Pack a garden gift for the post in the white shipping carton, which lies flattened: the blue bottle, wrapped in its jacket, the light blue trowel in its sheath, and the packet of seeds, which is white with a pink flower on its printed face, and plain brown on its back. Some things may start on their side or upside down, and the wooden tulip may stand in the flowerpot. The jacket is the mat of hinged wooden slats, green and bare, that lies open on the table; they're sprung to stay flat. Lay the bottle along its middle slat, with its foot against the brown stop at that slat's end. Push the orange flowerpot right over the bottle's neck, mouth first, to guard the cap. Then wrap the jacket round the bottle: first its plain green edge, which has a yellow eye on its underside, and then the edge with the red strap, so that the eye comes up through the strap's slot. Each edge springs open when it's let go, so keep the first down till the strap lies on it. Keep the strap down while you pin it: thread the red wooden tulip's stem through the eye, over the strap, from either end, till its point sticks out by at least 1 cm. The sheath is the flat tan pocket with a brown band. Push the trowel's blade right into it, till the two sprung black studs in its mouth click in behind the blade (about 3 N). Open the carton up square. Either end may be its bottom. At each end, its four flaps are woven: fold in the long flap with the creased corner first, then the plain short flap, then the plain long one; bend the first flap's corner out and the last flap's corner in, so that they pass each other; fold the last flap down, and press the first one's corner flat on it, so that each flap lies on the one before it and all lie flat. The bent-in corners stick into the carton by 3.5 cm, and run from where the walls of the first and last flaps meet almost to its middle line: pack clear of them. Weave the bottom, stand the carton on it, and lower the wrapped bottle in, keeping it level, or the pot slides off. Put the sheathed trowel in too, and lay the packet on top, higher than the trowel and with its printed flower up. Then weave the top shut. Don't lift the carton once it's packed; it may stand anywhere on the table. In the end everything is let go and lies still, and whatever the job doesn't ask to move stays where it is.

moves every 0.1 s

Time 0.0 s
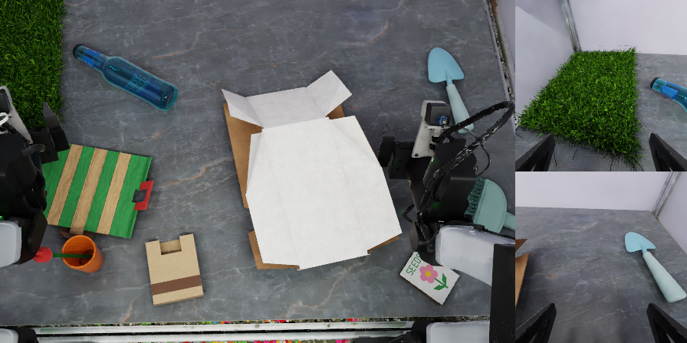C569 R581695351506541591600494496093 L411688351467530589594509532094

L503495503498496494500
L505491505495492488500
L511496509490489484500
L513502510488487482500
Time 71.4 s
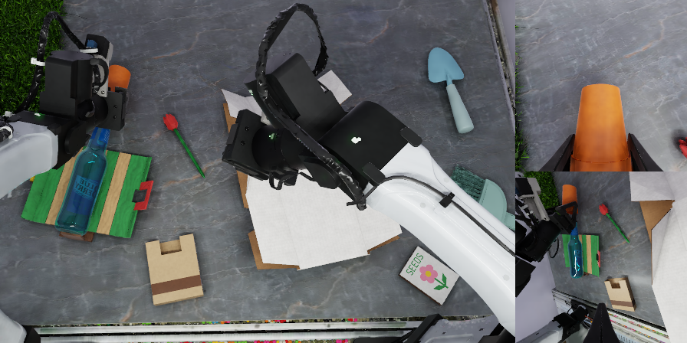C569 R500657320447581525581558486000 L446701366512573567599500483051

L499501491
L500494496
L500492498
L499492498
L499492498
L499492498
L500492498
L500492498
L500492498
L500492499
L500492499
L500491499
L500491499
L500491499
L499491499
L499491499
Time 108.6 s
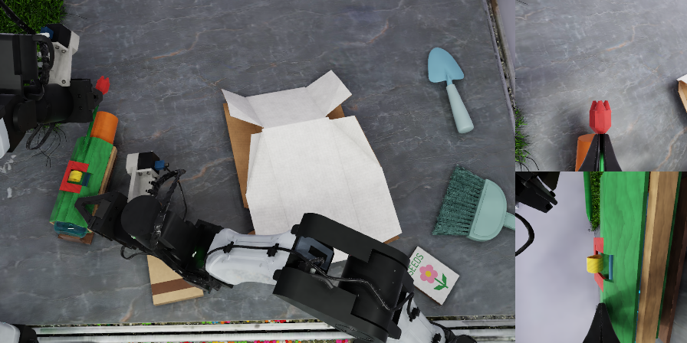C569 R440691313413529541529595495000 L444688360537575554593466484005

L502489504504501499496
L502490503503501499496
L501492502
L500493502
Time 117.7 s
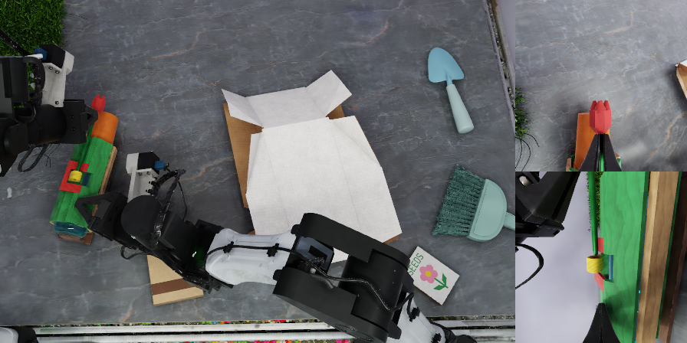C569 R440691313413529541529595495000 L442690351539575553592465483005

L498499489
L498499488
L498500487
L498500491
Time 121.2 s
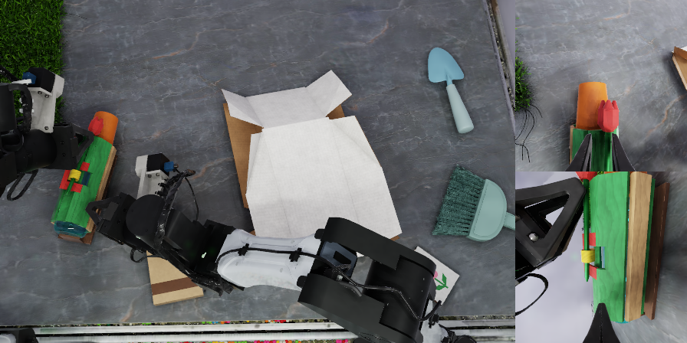C569 R446689311416536540536593492000 L440689341539575554592465482023

R521457490502501504500 L500500500500500500508
R515445498496502504510 L498481500502500500500
R512436505489503503510 L495461499503501500500
R525435511482504500520 L496447495502499501500
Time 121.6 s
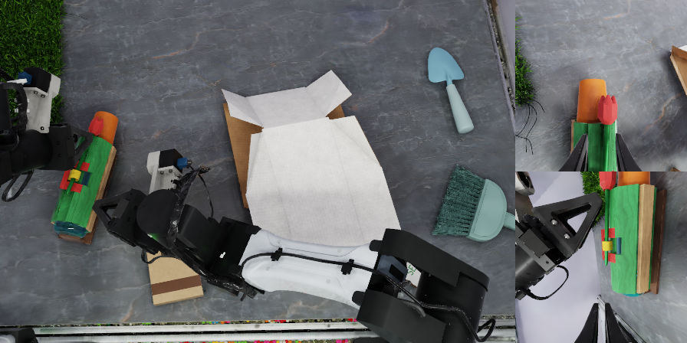C569 R451677309416539538537592486012 L439685340538574555592465482027

R537433515480505499512 L500441494500497501500
R547453515481505497516 L514456485496496500493
R547474509482504495510 L524474478491495500493
R543488504483502494506 L533485474488494499500
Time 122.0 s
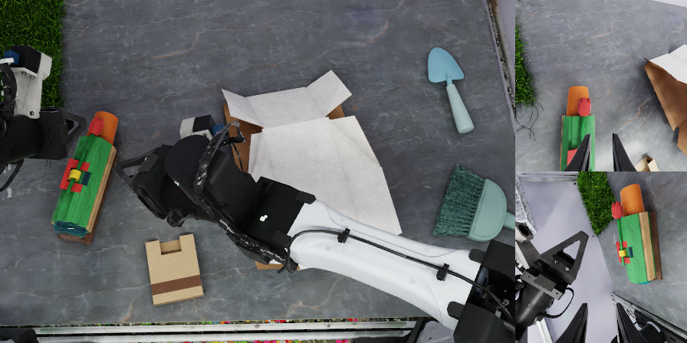C569 R463662315419546537537588471030 L443670338539573556592466482021

R529491501487501496500 L523489482490493499500
R529484503490500498509 L521488486493492499500
R531477505493500500508 L524488486495491499500
R537472509494500501500 L532486483496492499500
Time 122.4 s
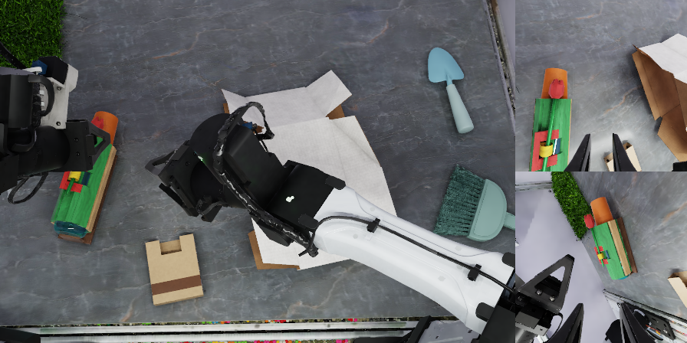C569 R476665317425559530544578456038 L454669329539578549592463486021

R528471507497500502500 L524486489498493499500
R527474506497499502508 L523489491498491500494
R529478506496499501508 L526493491496491500494
R536479508494499501505 L534496488495491501500
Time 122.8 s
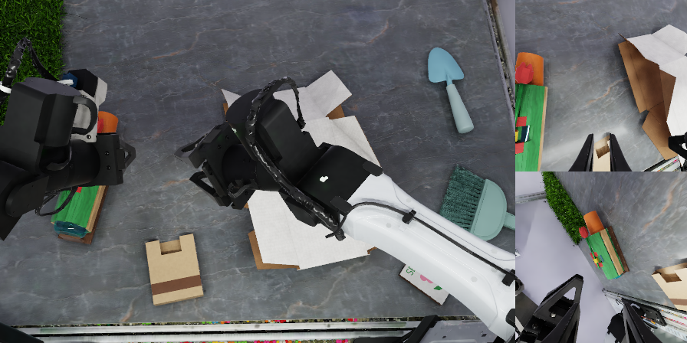C569 R486663320428564527545573448046 L465667323539580546592461488016

R529478508497500502500 L525495493497492500500
R527478505498499502507 L523497495497490501500
R528480504497498501507 L526499492497490501500
R533480506496498501500 L534498489497491501500
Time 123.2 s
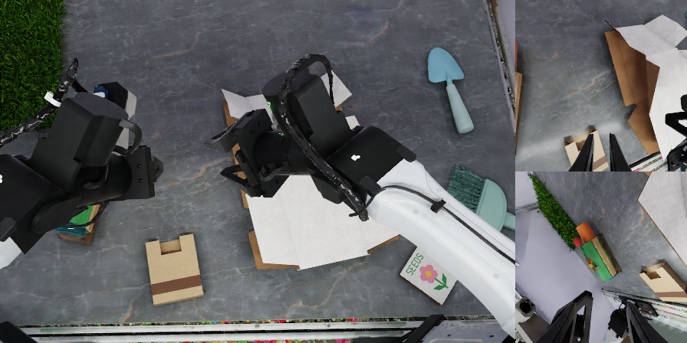C569 R497663323430567523545567441052 L475667318539582543592461491016

R528479507 L527497493498492500500
R527486505497498501507 L525497494498491500495
R528492505495498500507 L528497493499490500495
R533496509493498499500 L536497488499491501500
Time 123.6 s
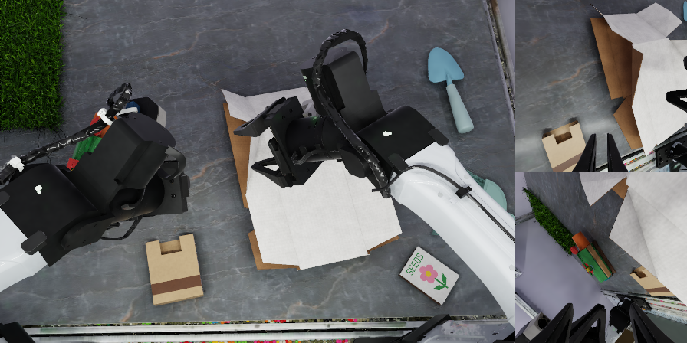C569 R508663326432570520545562435059 L485667312539583541592460494011

R526497509495499499500 L529497492499492501500
R525499507494498499500 L526498494499491500500
R527499506494497499500 L528499492499491500500
R533496509493498499500 L535499488499491500500
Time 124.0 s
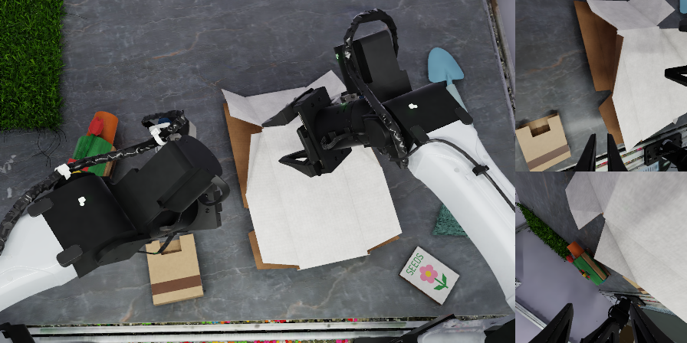C569 R516664329434573515546556430059 L494667308538584539591460497011

R527495508496499500500 L530499491500493501500
R526498505495498499500 L528501492500491501500
R528500504494498499500 L528502492500491501500
R533500508493498499500 L535503488500492500500
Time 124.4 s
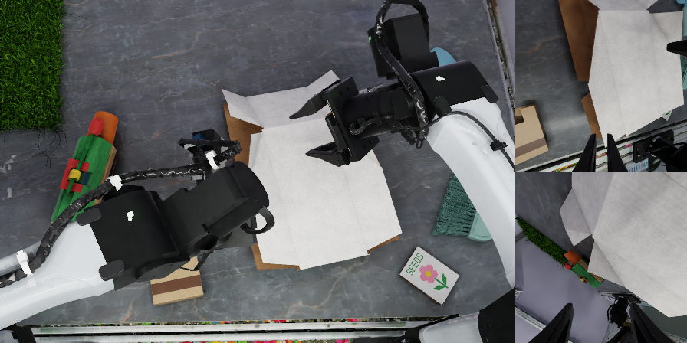C569 R528665333436576511545548425059 L506668301538585537591459500011

R528500507495499500500 L528502490500493500500
R528502505494498499500 L528503491500492500500
R530504504493498497500 L530504491500492500500
R535506508492499496500 L537505487500492500500
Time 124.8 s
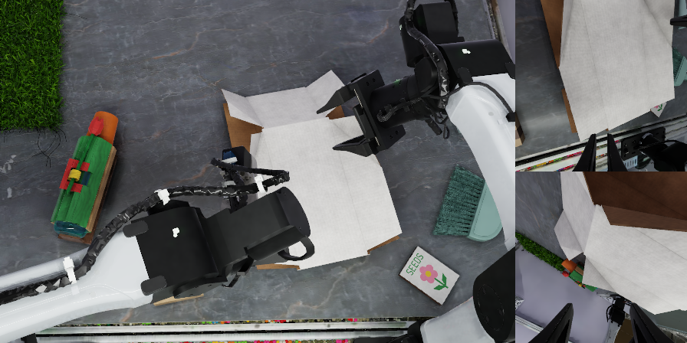C569 R539668337439579506545541421059 L516669296538585535591458503011

R531505506494499497500 L529507489500493501500
R530508503493499496500 L528509490500493501495
R532509503492499496500 L529510490500492501495
R537512506490500495500 L536511486499493501494
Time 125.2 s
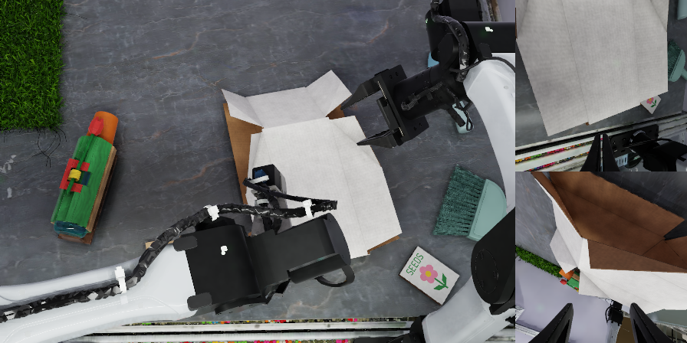C569 R549671340441581501545534417059 L526672291538586534590458506001

R530510504492500496500 L528511488500494501500
R527512501490499495500 L526514489499494501500
R527514500489499495500 L527516489499493500500
R531517504488500495500 L536519487498493499500
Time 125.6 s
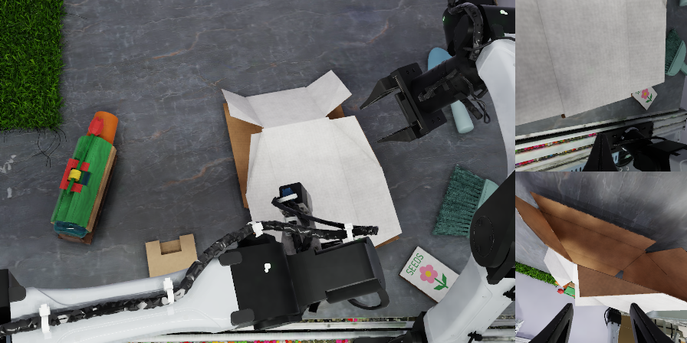C569 R558676343445583494545524414059 L535676286538587531590457510000

R528516502489501496500 L530518488499494500500
R522518499488502495500 L525525490498494500500
R516519497486502495500 L522530491497493499500
R516522498485503494500 L523536491496493498500
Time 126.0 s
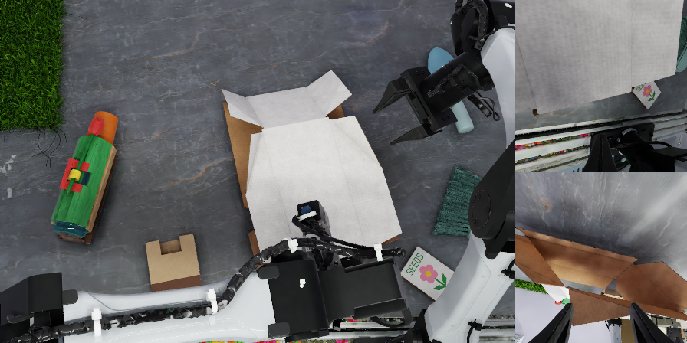C569 R564682344448584488544514412059 L541682282537588529590458514000

R514520498486504495500 L522534490496495498500
R506520495488503495500 L515533493497496499500
R498518494491502496500 L508532497499497500500
R493517494492501496500 L503533500
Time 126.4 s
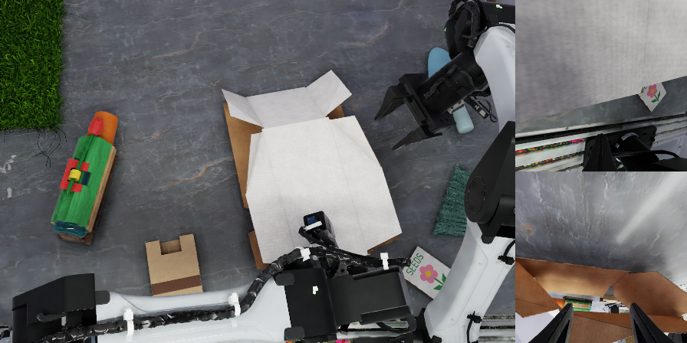C569 R566689344451585480542503410059 L545690280538589526588457518000

R491519494492501497500 L502532501
R490519495493501497500 L503529501
R493516496494501497500 L503524501
R497504500498502499500 L500512501
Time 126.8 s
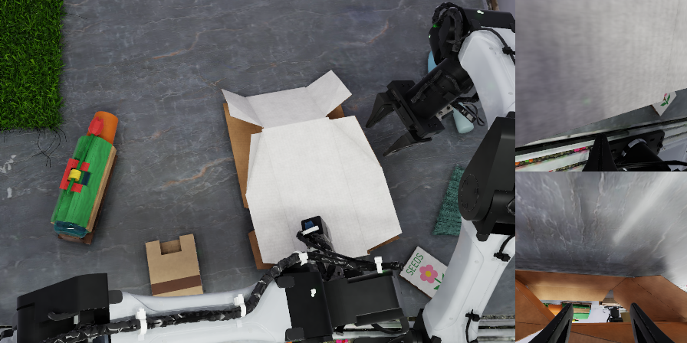C569 R564693343453585477543499410059 L545695280538589526588457518000

R499493503502502500500 L496502502
R499492502 L496501501
R499492502 L496502500
R499492501 L496502500
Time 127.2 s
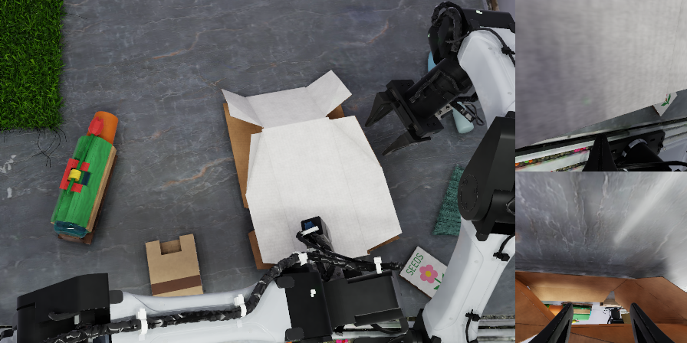C569 R564693344453585477542499409059 L545695280538589526588457518000

R499492501 L496502500
R499492501 L496502501
R499492501 L496502501
R499492501 L497501501
R499492501 L497501501
R499492501 L497501501
R499493500 L497501501
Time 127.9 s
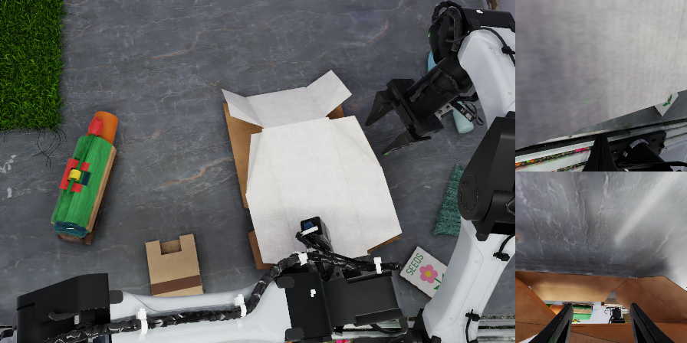C569 R564693344453585478541499409059 L545695280538589526589457518000

R499493499 L498501501
R499493499 L498501501
R500493499 L498501501
R500494499 L498501501
R500494499 L498501501
R499493499 L498501501
R499493499 L498500502
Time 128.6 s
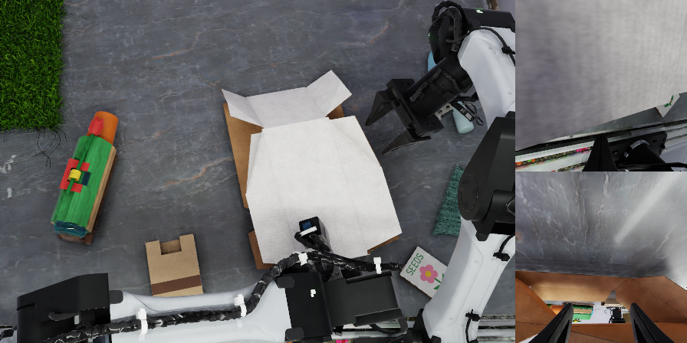C569 R564693344453585478541499409059 L545696280537589526589458519000

R499493499 L499500502
R499494499 L499500503
R499493499 L500500503
R500494499 L500500502
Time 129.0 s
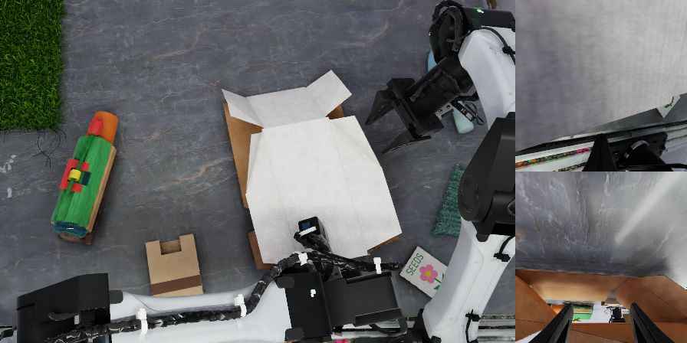C569 R564693344453585478541500409059 L544696280537589526589458519000

R500495499
R500496499 L500500502
R499496499 L500500502
R487502498501500502500 L499511505500500501500
R474508498502500503500 L498522507499501502500
R470515496 L498526508
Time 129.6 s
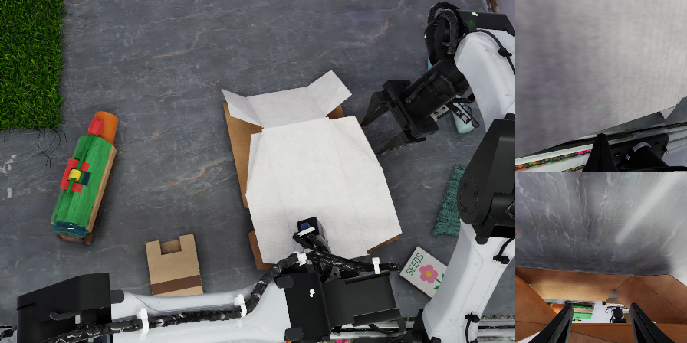C569 R560694343452585478541500409059 L544697281536589527589459519000

R471520498 L500527508
R483524500502500498500 L502526508
R493527502503500495500 L503526507
R498528502504500493500 L504515504500501500500
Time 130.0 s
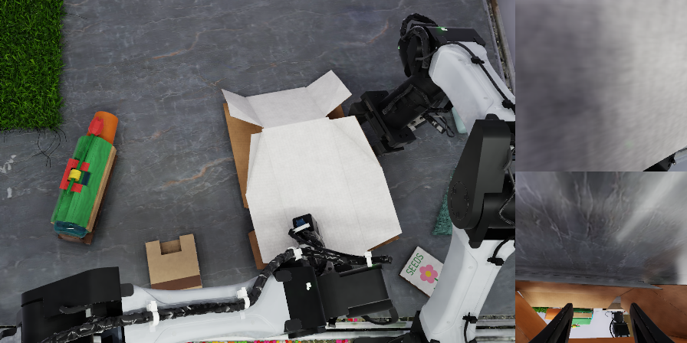C569 R554699342452585478542500409059 L543701283535590527589459520000

R500528503505500491500 L506503502501501499500
R501530502503500492500 L506500500
R502529501502500493500 L506501500
R503528501501499494500 L505501501
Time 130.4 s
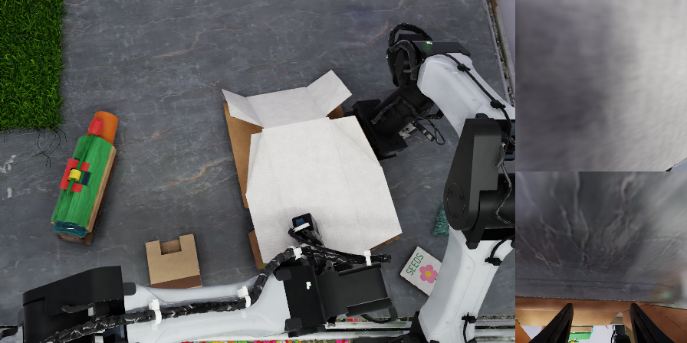C569 R554707342457588480541500409059 L543702283535590527589459520000

R503524500500499495500 L505501501
R502525499500499495500 L505501501
R502527498499499495500 L505501501
R502528496499499494500 L505501501
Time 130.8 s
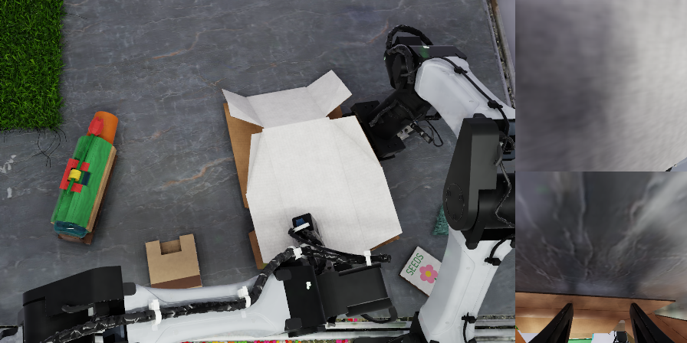C569 R554709343458589482541500409059 L543702283535590527589459520000

R501526496499499495500 L505501501
R501522496499498496500 L505501501
R501520497499498497500 L504501501
R501517498499498497500 L502502501
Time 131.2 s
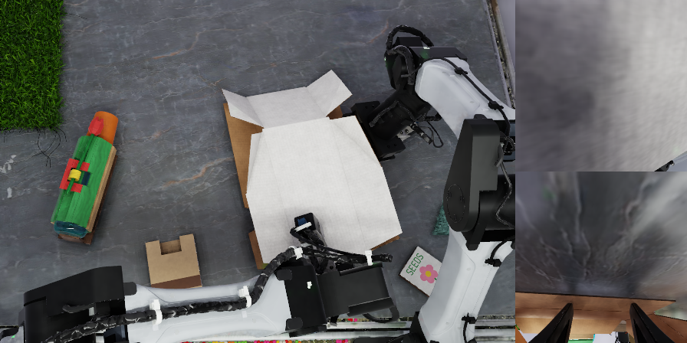C569 R554709343458589483540501408059 L544702284536589527588458520000

R501514499499498498500 L501502501
R500513499500498498500 L501503501
R500514500500498498500 L501503501
R501514500500498498500 L501502500
R501514500500498498500 L501502500
R501514500500498498500 L501502500
R501514500500498498500 L500502501
R501514500500498498500 L500503501
R501514500500498498500 L500502501
R500513499 L500502500
R500513499 L500502500
R501513499 L500502500
R501513499 L500502500
R501513499 L500502500
R500513499
R501513499
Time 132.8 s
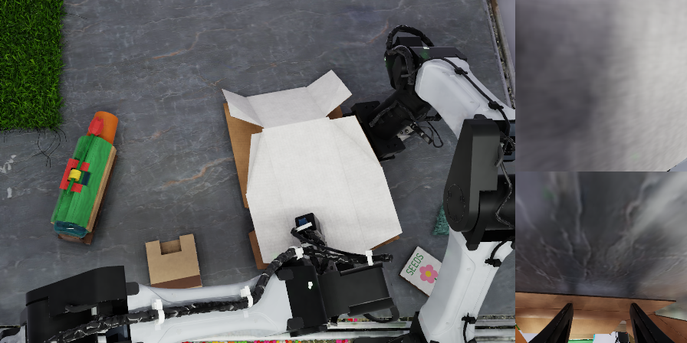C569 R554709343458589483540501408059 L544702284536589527589458519000

R501513499
R501513499
R501513499
R500513499
R501513499
R501513499
R501513499
R501513499
R501513499
R500513499
R501513499
R501513499
R501513499 L499489506499500499500
R501513499 L498477513499501498500
R500513499 L497472515
R500513499 L493471515
R501513499 L491470514
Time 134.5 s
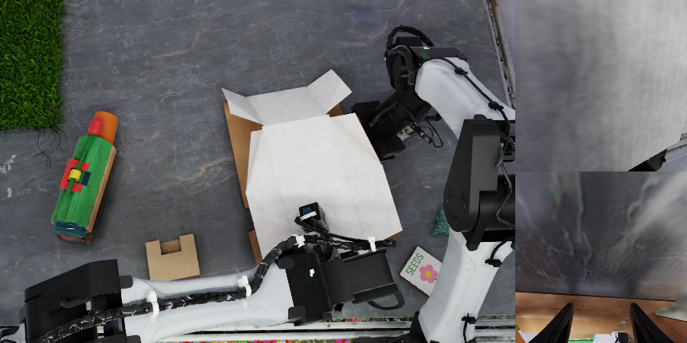C569 R554709343458589483540501408059 L545698286537589526589457519000

R501513499 L490467517
R500513499 L489464520
R500513499 L488463522
R501513498 L488464523
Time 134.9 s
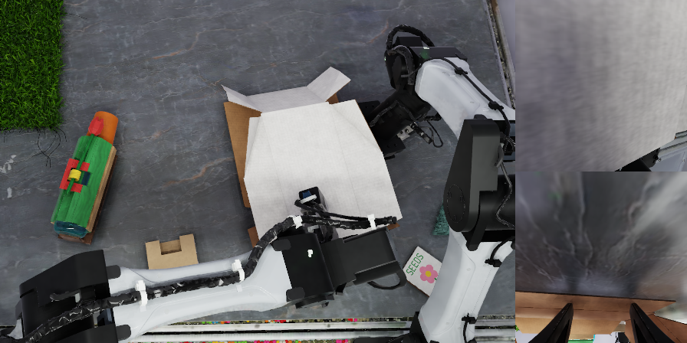C569 R554709343458589483540501408059 L544693291536590525589458519000

R500513498 L488465522
R500513498 L488472522500500499500
R501513498 L488478521500500501500
R501513498 L488482521
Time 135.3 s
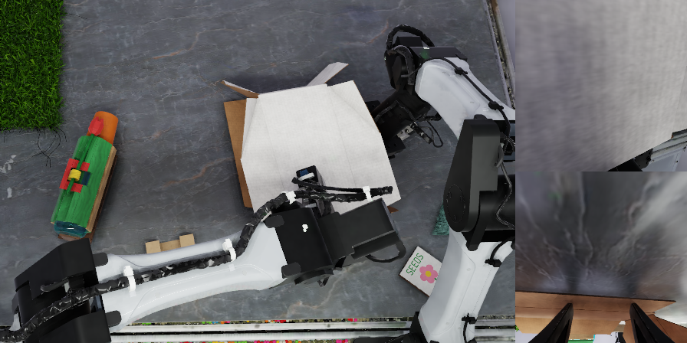C569 R554709343458589483540501408059 L543688298536590526589459519000

R500513498 L488485522499500502500
R500513498 L487487523
R501513498 L487487524
R501513498 L487491524
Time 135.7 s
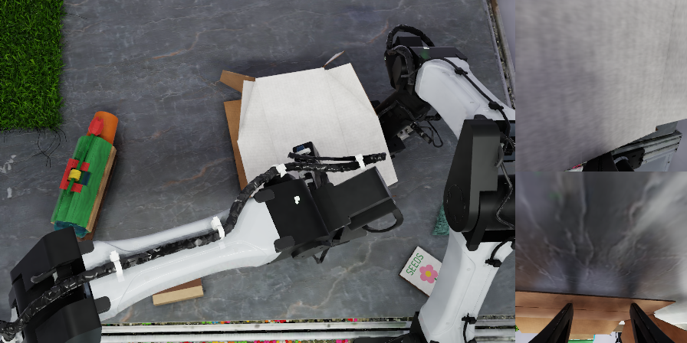C569 R554709343458589483540501408059 L542683304537589526589458519000

R501513498499498498500 L488495523
R501513498 L490499515
R501513498 L490501514
R501513498 L491502513
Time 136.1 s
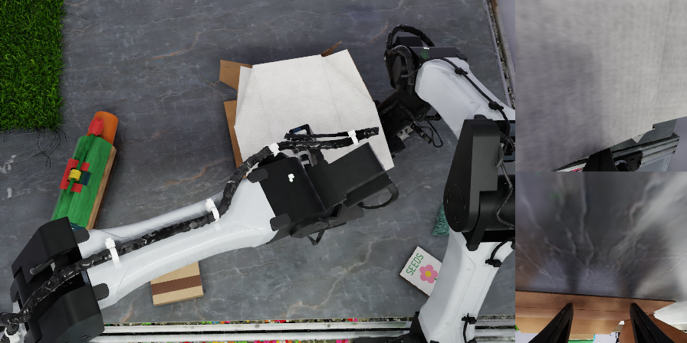C569 R554709343458589483540501408059 L540681310536589526589458519000

R501513498 L492502512
R501513498 L491502513
R501513498 L492502512
R501513498 L492503511
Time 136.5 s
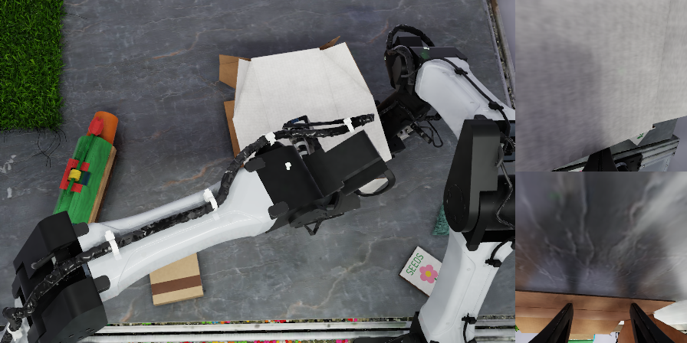C569 R554709343458589483540501408059 L539680313536590526589459518000

R501513498499498498500 L492503511
R501513498499498498500 L493500508500499500500
R501513498 L495497505501499499500
R501513498499498498500 L495497504
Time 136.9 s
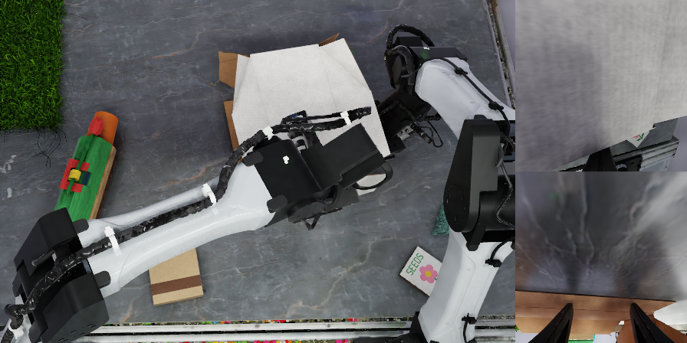C569 R554709343458589483540501408059 L539680314536589526589458518000

R501513498499498498500 L495498503
R501513498499498498500 L495498503
R501513498499498498500 L495498503
R501513498 L495497503
R501513498499498498500 L495497503
R501513498499498498500 L495497503
R501513498499498498500 L495497503
R501513498 L495497503
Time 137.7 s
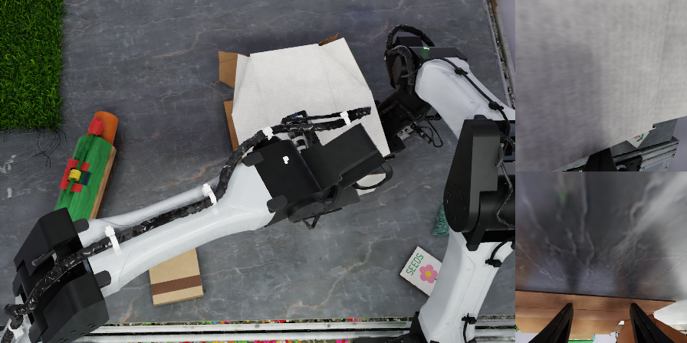C569 R554709343458589483540501408059 L539680315536589526589458518000

R501513498499498498500 L495497502
R501513498 L495496502
R501513498 L496494501
R501513498498498498500 L497493501
